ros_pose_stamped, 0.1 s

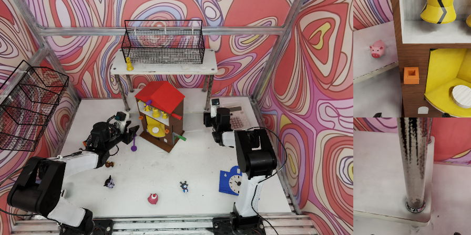R 524 -247 110, 92 14 -38, 15 -99 0, 58. L 409 147 160, 80 -53 -29, -55 -84 0, 46. Camera -123 -58 873, 63 -1 -78, -2 -100 -1
right_pose: {position: {x: 0.5244, y: -0.2474, z: 0.1102}, orientation: {x: -0.827, y: -0.062, z: -0.557, w: 0.042}}
right_gripper: {position: 0.0579}
left_pose: {position: {x: 0.4087, y: 0.1468, z: 0.1604}, orientation: {x: 0.768, y: -0.229, z: 0.572, w: 0.172}}
left_gripper: {position: 0.0457}

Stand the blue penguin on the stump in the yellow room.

right_pose: {position: {x: 0.5332, y: -0.2438, z: 0.1312}, orientation: {x: -0.804, y: -0.070, z: -0.588, w: 0.048}}
right_gripper: {position: 0.0583}
left_pose: {position: {x: 0.4089, y: 0.1458, z: 0.1695}, orientation: {x: 0.760, y: -0.225, z: 0.585, w: 0.170}}
left_gripper: {position: 0.0464}
